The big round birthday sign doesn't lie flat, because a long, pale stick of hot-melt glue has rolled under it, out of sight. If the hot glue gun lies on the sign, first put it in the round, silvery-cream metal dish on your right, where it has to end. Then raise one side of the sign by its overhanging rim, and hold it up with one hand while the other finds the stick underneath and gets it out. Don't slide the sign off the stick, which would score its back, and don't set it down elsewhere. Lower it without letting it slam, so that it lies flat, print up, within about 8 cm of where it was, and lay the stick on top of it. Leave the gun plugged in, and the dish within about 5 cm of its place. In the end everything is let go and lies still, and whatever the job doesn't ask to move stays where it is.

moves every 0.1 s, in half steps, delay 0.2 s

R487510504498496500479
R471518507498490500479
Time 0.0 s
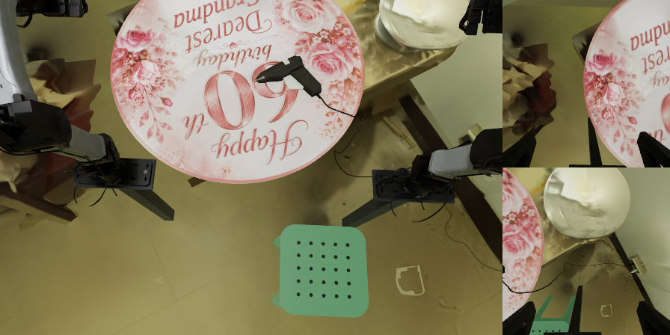C573 R625660377503589546600499495095 L401662389500589545600501498095

R443538510494484499489
R424548509494478499500
R405562504494474499500
R397568501496474501500
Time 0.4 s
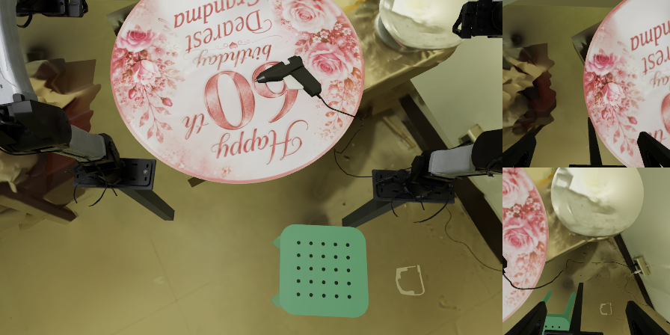C573 R619665378499590543600500503074 L401662389500589545600501498095

R391572502498474500500
R390572508500474500500
R391570514502474500500
R388570519502474500500
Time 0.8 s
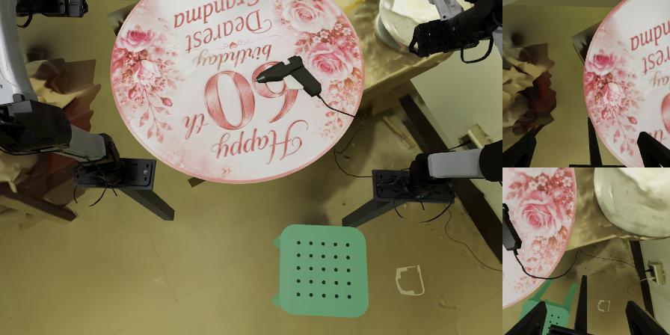C573 R600679377491594534597501523074 L401662389500589545600501498095

R386572521502476500500
R382576522502476500500
R381576516502476502500
R379574514504476501500
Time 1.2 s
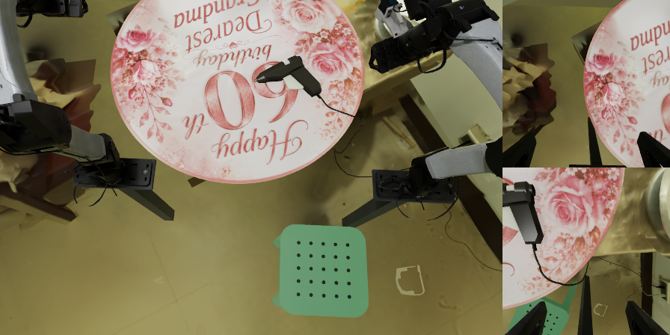C573 R580692377486595529591501542074 L401662389500589545600501498095

R388570511504478501500
R398564509506480501500
R422554509507488503500
R439548508507492503500
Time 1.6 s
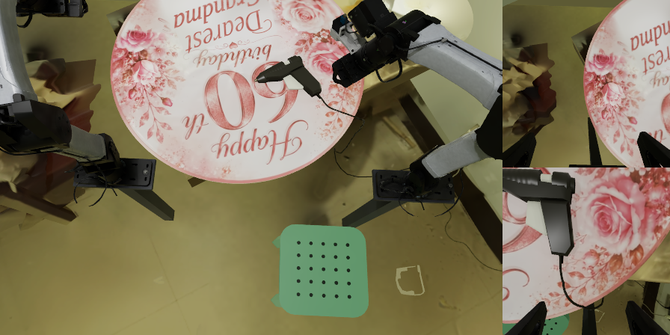C573 R561705376482595524583501556074 L401662389500589545600501498095

R461534511504496501500
R473526511
R488514510
R493508507
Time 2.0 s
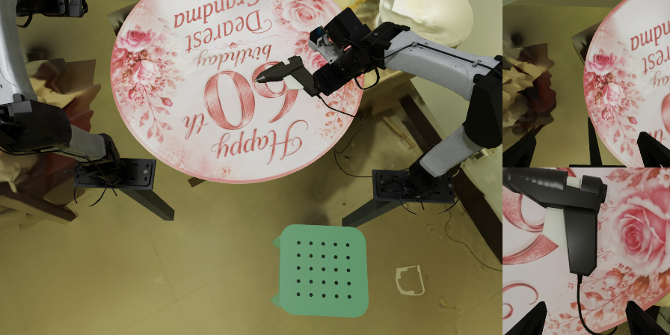C573 R552713376480595524579501562074 L401662389500589545600501498095

R498506502
R500506500
R502506500
R502506498
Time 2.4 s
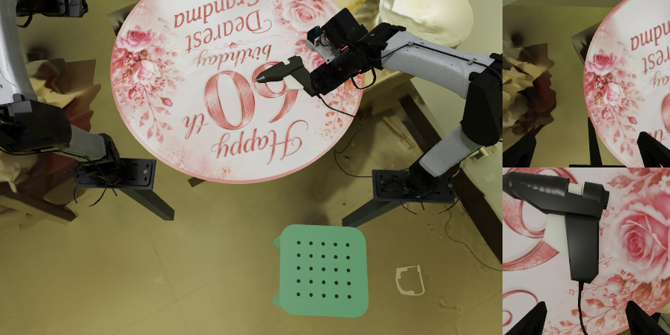C573 R550713378479595525579501562074 L401662389500589545600501498095

R502506498
R502506498
R502504500
hold
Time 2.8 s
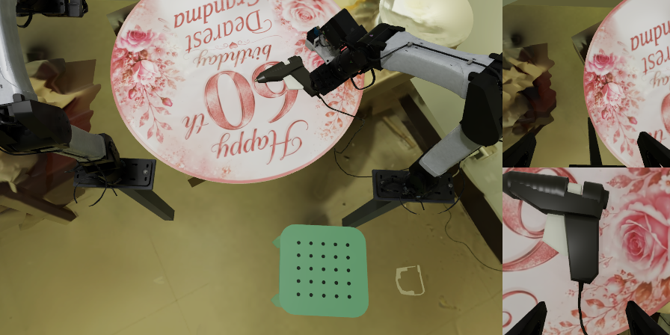C573 R550714377480595525579501561074 L401662389500589545600501498095

hold
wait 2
R491526508500496500500
R484546513
R481560517500494500500
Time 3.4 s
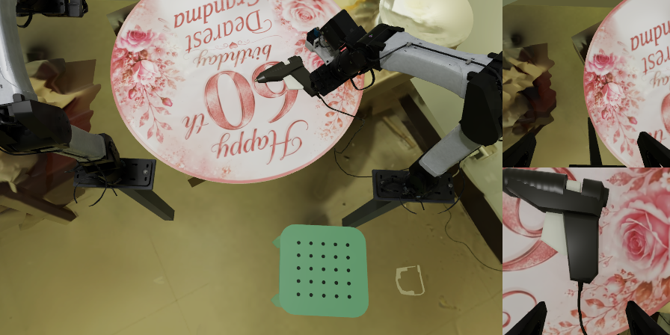C573 R550715377480595525579500561074 L401662389500589545600501498095

R478554516502492502500
R478530516505492505500
R480518515505492505500
R482514513505494505500
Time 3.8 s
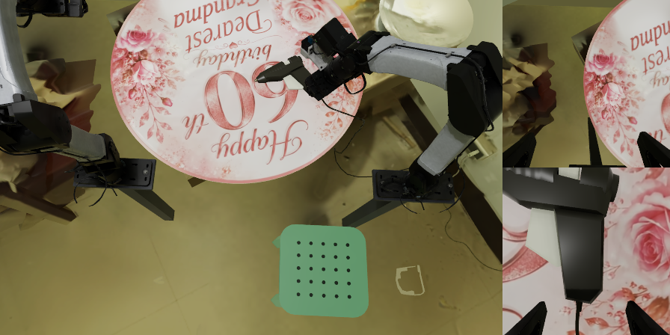C573 R549724379482596523579500562074 L401662389500589545600501498095

R486518511503494504500
R487520508500494502500
R489518506500494502500
R489516506
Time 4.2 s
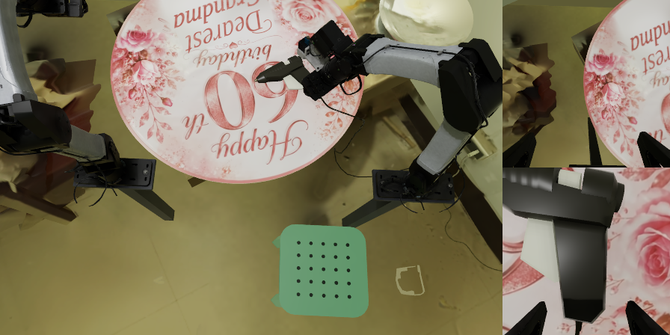C573 R547727381481595524578500562074 L401662389500589545600501498095

R491514506
R490514504
R494510501
R494506499
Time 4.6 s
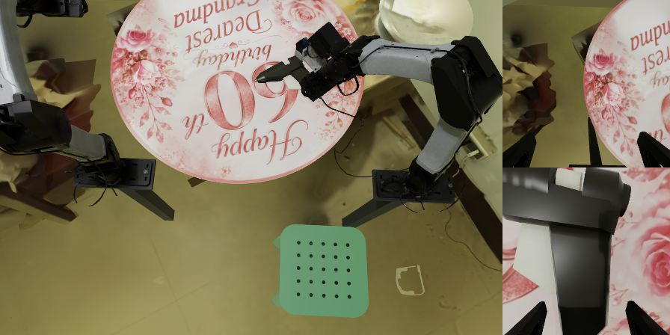C573 R546730382481595525578500563074 L401662389500589545600501498095

R496502499
R496500499
R497502496
R497502496
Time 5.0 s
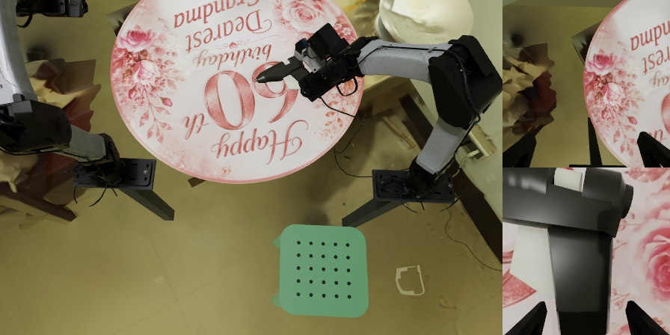C573 R546731382480595525578500563074 L401662389500589545600501498095

hold
hold
hold
hold
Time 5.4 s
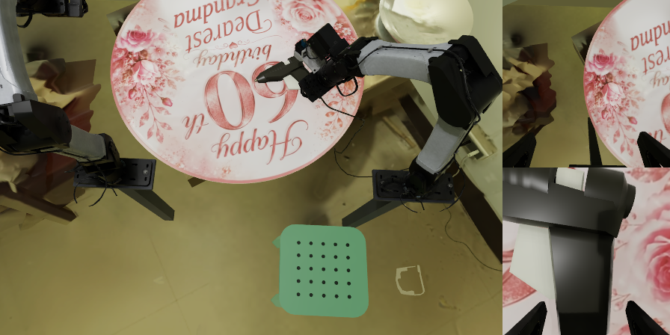C573 R546731382480595525577499564074 L401662389500589545600501498095

hold
hold
R500500500500500500460 L500500500500500500460
R500500500500500500460 L500500500500500500460
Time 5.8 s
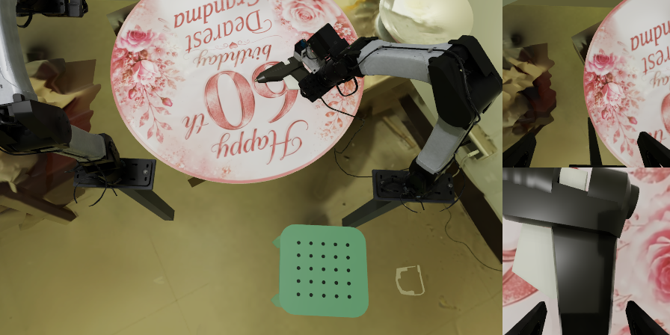C573 R546731382480595524577500564074 L401662389500589545600501498095

R500500500500500500460 L500500500500500500478
R500500502500502500460
R500500502500500500460
R500500500500500500460
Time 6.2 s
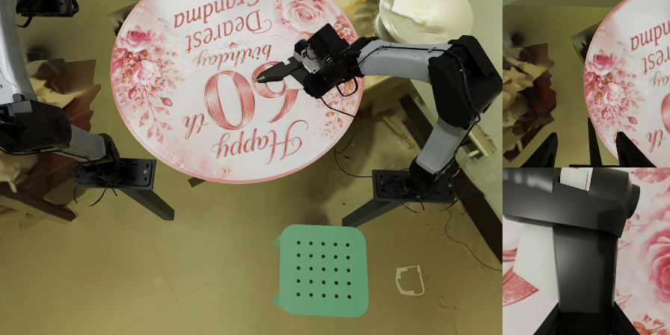C573 R546731382479595524577500564042 L401662389500589545600501498055

hold
R500482500 L514504489499504506500
R502464502 L531508481500510510500
R513426506 L560518461501518518500
R522390511 L579522448504524522500
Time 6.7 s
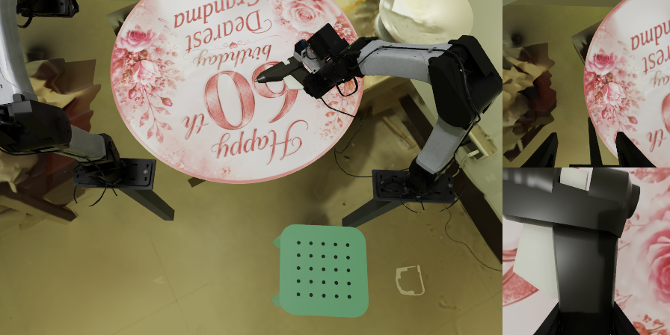C573 R546731382479595524577500564042 L402662389500590544600502497055

R547356525502510502490 L594530434508530525500
R564328544509518507490 L600536431512532524500
R588332556511530506490 L602548428516532522500
R605346557511538504490 L598552433519530519500
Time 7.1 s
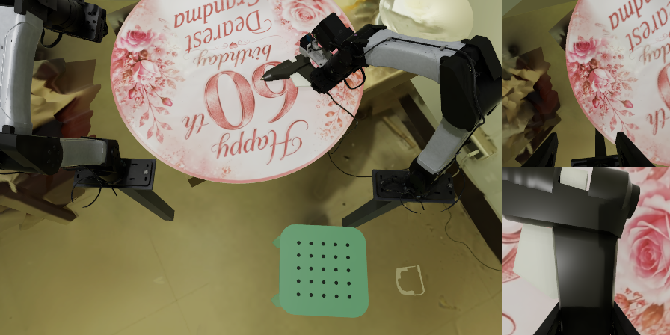C573 R552722382485597519578500563042 L419668378500590544596512475055

R620374553506542501490 L595556437523528514500
R632394551502546500490 L595556439526528512500
R638408550502546498490 L597552439532528509500
R641414553506546497490 L599548439536528506500
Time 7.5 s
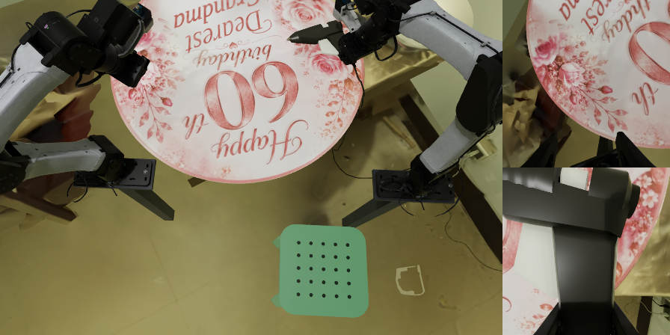C573 R569704392488597523589500545042 L439679363505588547581524447055

R639430556506542497490 L601544434539528506500
R642448559503540495490 L602542432543528503500
R644464561501536496490 L603540424549528502500
R644472561503532493490 L602536420553530501500
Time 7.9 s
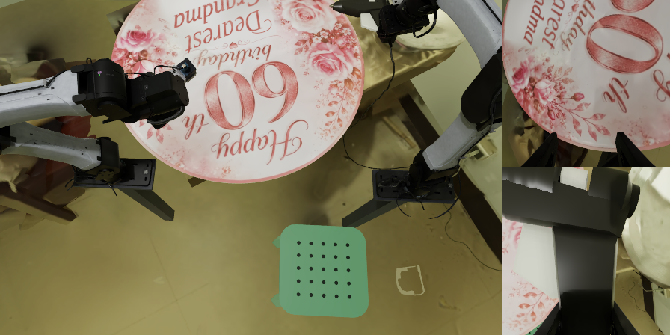C573 R592695401496597524598499520042 L456689347513582556561538430055

R642480561505526495490 L599534414556532497500
R642486561507520495490 L595534413558532496500
R628496560509512494490 L591544412560534496500
R613504556509506494490 L593548411562536496500
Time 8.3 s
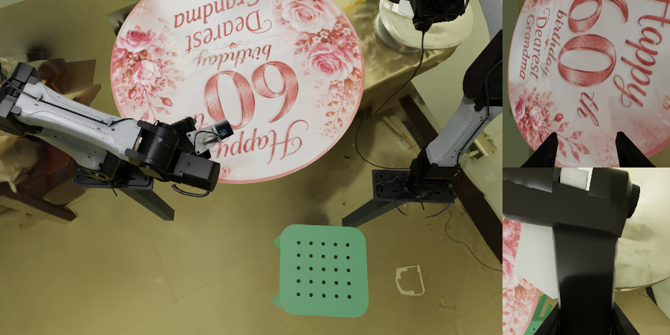C573 R620697411503598521600498498042 L475700328525567570536561429055

R585506549512500496490 L593556413562538496500
R567502548513498496490 L593566415560540496500
R543490541516496497490 L581572436557536499500
R531480539518496497490 L571574452553532501500
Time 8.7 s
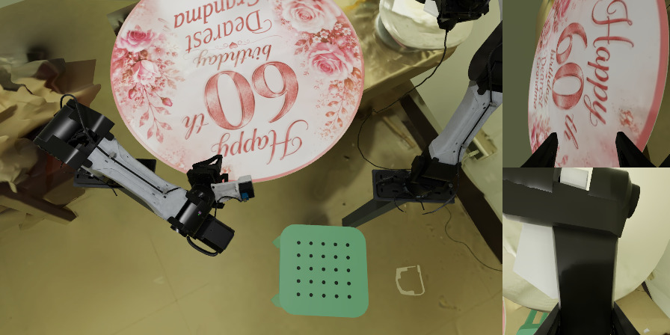C573 R635703415505598517600496493042 L486713314536549580518580443055

R518468534518496497490 L559560476545524503500
R509462531518496497490 L553548489539520502500
R507462527518498499490 L541524501528514499500
R506462525516498499490 L533508505522512498500
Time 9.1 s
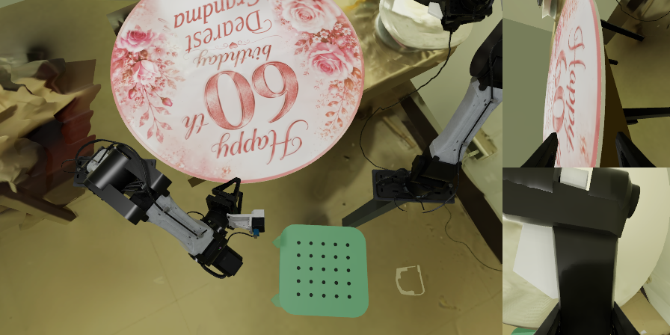C573 R639706417505598517600496495042 L495729307546533583507591460055

R506464525516500499490 L524496508516508499500
R506464523514500500490 L512494512514504500500
R505468519514500498490 L504494512514502502500
R504476513510500498490 L500494510514502502500
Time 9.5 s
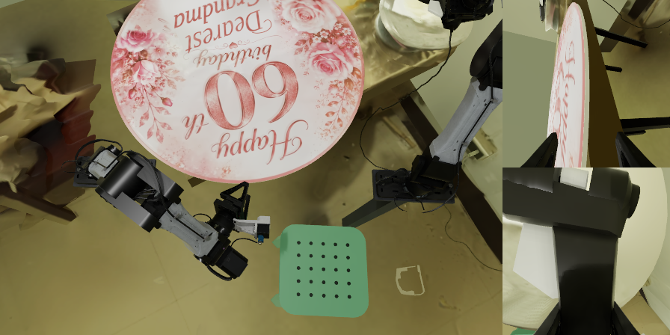C573 R639705418505598519600496495042 L499732306550528582506593465055

R501486506 L498494512513502504500
R500488502 L498494512513500504500
R500488500 L498496511511500504500
R500488500 L497498509509500503500
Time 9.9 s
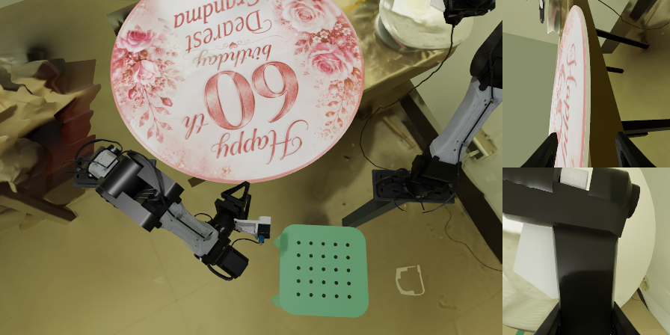C573 R640703421505597523600496495042 L500732306551526582506594466055

R500490500 L499498504
R500490500
R500490500
R500490500
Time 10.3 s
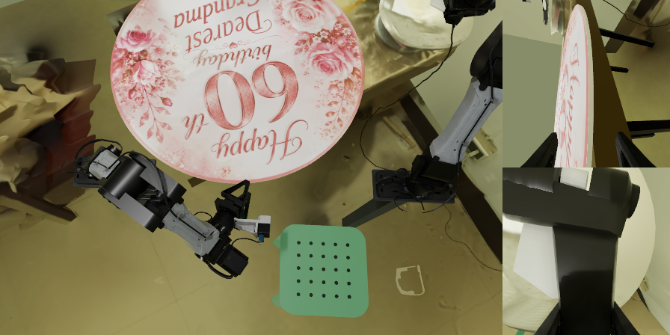C573 R640703421505597523600496495042 L500731307551523583505595470055

R500490500
R500492500
R500496500
hold
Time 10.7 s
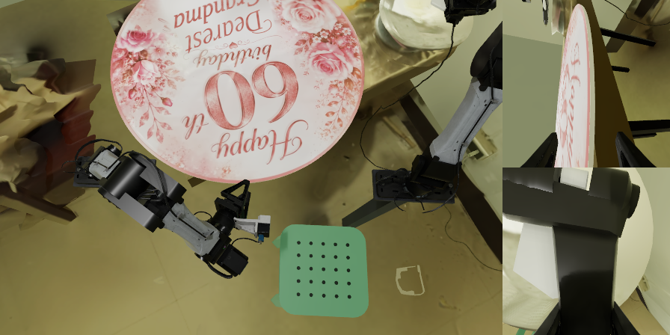C573 R640702421505597524600496495042 L500731307551523583504596471055

hold
hold
R500526500
R500544500
R500560498
